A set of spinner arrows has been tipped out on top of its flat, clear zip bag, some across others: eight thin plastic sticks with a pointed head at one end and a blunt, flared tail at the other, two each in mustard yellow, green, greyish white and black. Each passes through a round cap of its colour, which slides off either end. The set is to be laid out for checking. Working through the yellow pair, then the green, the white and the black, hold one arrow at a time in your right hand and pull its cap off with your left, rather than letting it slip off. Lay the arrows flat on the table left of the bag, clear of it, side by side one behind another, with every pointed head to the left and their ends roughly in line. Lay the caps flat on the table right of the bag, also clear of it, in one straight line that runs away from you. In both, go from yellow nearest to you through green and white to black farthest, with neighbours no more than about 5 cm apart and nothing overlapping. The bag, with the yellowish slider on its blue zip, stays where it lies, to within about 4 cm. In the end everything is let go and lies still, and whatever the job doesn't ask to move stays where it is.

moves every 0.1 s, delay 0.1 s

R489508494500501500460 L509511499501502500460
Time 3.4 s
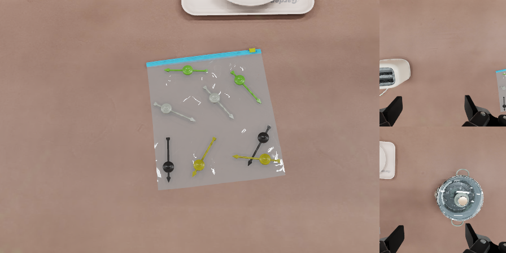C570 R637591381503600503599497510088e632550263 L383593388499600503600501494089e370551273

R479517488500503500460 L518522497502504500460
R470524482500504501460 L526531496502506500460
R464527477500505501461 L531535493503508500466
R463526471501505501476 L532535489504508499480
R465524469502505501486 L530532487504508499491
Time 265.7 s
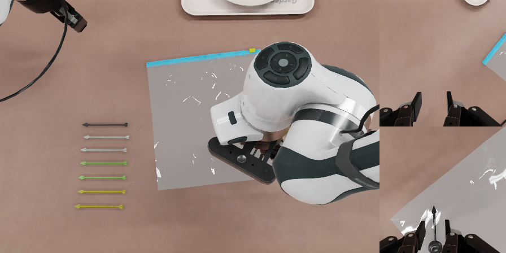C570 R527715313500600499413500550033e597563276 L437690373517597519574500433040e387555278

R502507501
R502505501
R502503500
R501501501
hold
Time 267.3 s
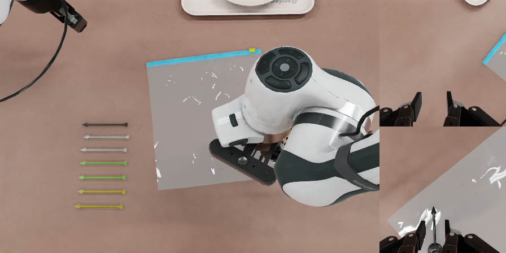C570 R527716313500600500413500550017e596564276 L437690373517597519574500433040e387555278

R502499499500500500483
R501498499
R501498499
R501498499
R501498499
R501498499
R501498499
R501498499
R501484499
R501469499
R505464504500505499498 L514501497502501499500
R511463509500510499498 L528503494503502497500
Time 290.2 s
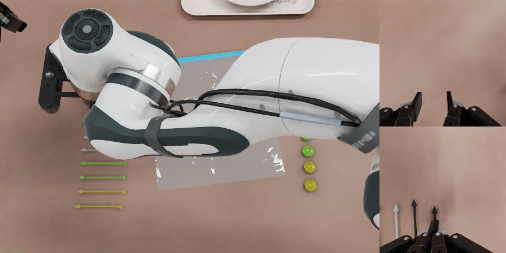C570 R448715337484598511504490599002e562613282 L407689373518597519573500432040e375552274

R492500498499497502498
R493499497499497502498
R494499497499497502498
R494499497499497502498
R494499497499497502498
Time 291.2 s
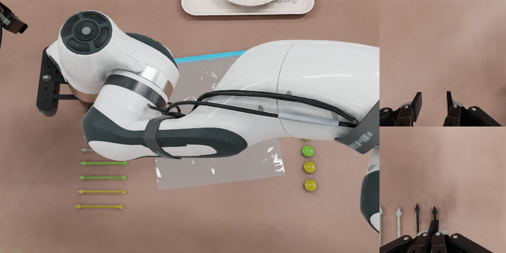C570 R446715336482598509501491600002e562614283 L407690373517597518573500432040e375552274

hold
hold
hold
hold
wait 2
R501500500500500500521
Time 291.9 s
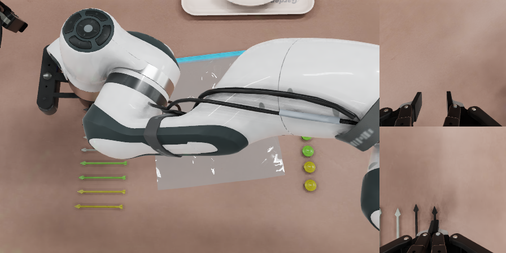C570 R446715336481598509501491600002e562614283 L407690373518597519573500432040e375552274

R501500500500500500521
R501500500500500500520
R501500500500500500509
hold
hold
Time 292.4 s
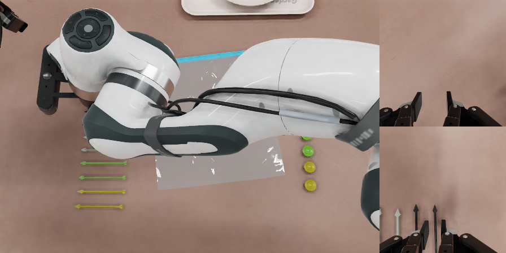C570 R446715336481598509501491600023e562614283 L407690373518597519573500432040e375552274

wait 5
R501486500
R501472500
R512463501500500499500
R525458502500500497500
R538458501499500496500
R546460500498500495500
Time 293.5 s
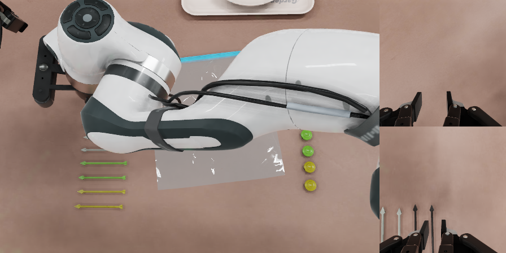C570 R447707339480597511502489599023e564607283 L407690373518597519573500432040e375552274

R550462498498500495500
R551463496498500495500
R553468495498500496500
R554473495498500496500
R556478496498500497500
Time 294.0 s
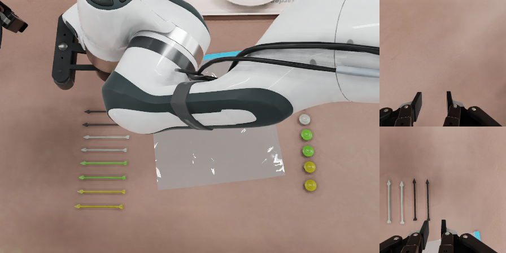C570 R462695340485598510501490600023e573590283 L407690373518597519573500432040e375552274

R556482497497500497500
R556483498497500498500
R556483498497501498500
R555482497497501499500
R554482496497501499500
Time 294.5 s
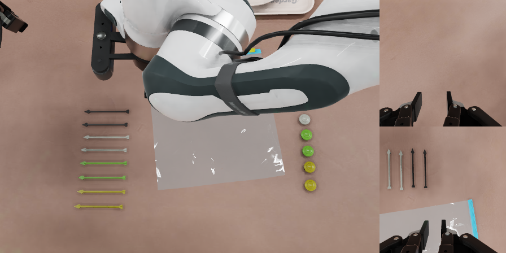C570 R480691342489599509500491600023e583578282 L407690373518597519573500432040e375552274

R553481496497501499500
R553481496497501499500
R552481497496502499500
R552481497496502500500
R551481498497502500500
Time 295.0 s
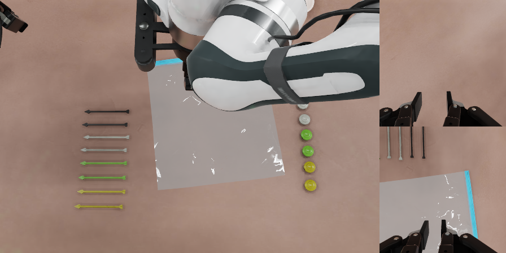C570 R499687344492599507500493600023e592568280 L407690373518597519573500432040e375552274

R551480498497501500500
R550480497497501500500
R550480497497502500500
R550480498497502500500
R550480498497502500500
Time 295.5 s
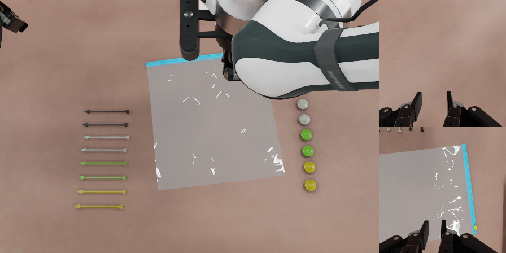C570 R516683345494600506499494600023e601561275 L407690373518597519573500432040e375552274

R550480498497502500500
R550480498497502499500
R551479498497502499500
R551479498497502499500
R550479498497502499500
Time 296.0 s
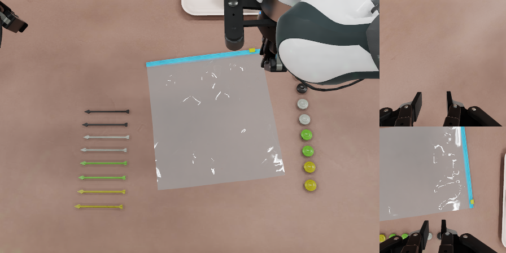C570 R534680347497600504499496600023e609556270 L407690373518597519573500432040e375552274

R550479498497502500500
R549479498497502500500
R549478498497502500500
R535481496497502500500
R531482495497502501500
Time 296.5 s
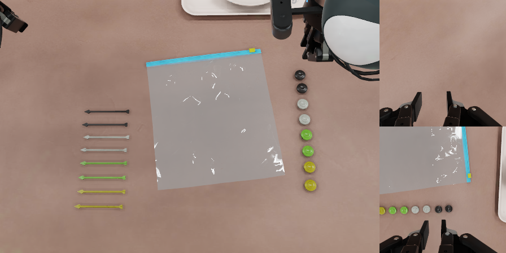C570 R552676349500600503499497600023e616552264 L407690373518597519573500432040e375552274

R527483495497502501500
R526484496497502501500
R520486496498502502500
R517486496498502502500
R515487495498502502500
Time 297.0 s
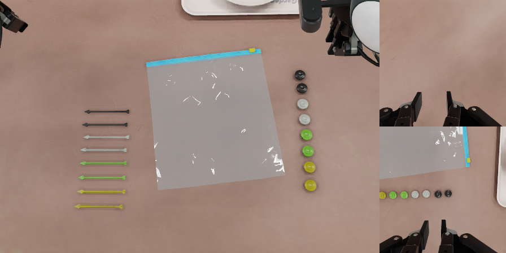C570 R561674349501600502499498600023e619551261 L407690373518597519573500432040e375552274

R514487495498502502500
R513487496498502502500
R512487496498502502500
R511487496498502502500
R511487496498502502500
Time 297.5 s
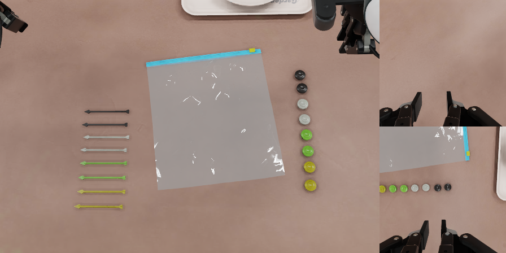C570 R565673350502600502499498600023e621550259 L407690373518597519573500432040e375552274

R511487496498502502500
R508487495498502502500
R505488495498502502500
R502489495498501502500
R501489495498501502500
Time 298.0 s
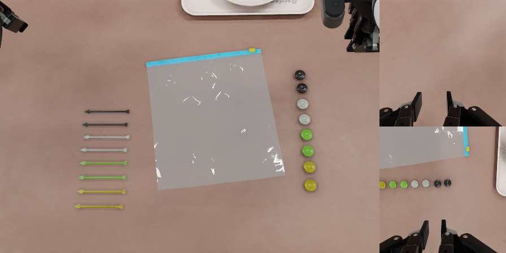C570 R567672350502600502500498600023e622550258 L407690373518597519573500432040e375552274

R501489495498501502500
R501489495498502502500
R501490496499502502500
R500492498
R500496499
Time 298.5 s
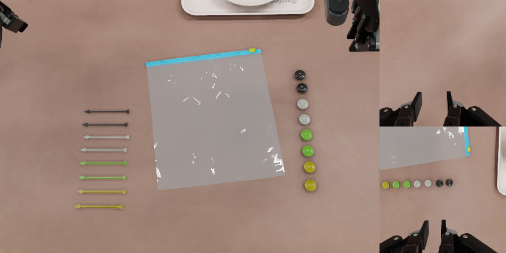C570 R568669349501600501501499600023e622550257 L407690373518597519573500432040e375552274

hold
R499503499
R499504499
R499503500
R498502501
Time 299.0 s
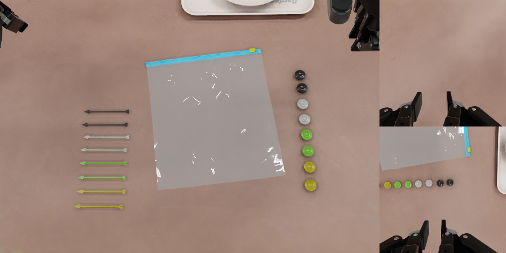C570 R568669348500600500501500600023e623549256 L407690373518597519573500432040e375552274

R498501502
R498501502
R498501502
R498501502
R498501502
R498501502
R499501502
R499501502
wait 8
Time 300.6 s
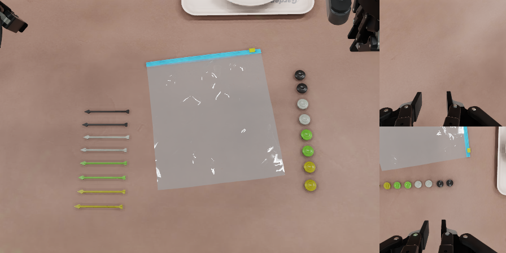C570 R568670348500600500501500600023e623549256 L407690373517597519573500432040e375552274

hold
hold
hold
hold
hold
